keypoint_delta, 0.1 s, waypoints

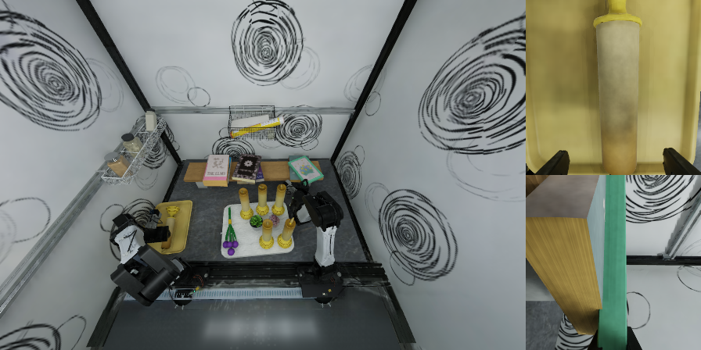R 249 751 562, 44 0 90, 0 -100 0, 15. L -495 800 269, -5 95 30, 99 1 14, 73. Camera 885, 0 78 63, 100 0 0

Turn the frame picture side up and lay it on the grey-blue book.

R500499501497486502497516502 L500500500504500500495500499
